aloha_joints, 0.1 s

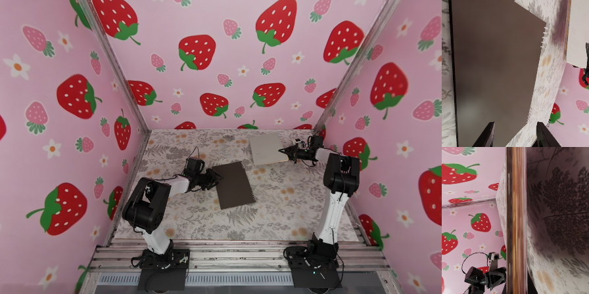R joints -14 134 92 -19 -70 35, 513 -274 76, 40 87 -30, -20 -24 -95, 9. L joints -19 99 46 5 37 -57, 340 83 66, 31 -75 -59, 24 -54 81, 41. Camera -113 68 887, 63 0 -77, 0 -100 -1
[-0.326, 1.734, 0.802, 0.088, 0.648, -0.987, 0.43, -0.239, 2.335, 1.610, -0.338, -1.221, 0.607, 0.09]

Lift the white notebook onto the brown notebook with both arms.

[-0.352, 1.895, 0.931, 0.230, 0.696, -1.076, 0.44, -0.238, 2.335, 1.612, -0.345, -1.232, 0.624, 0.00]
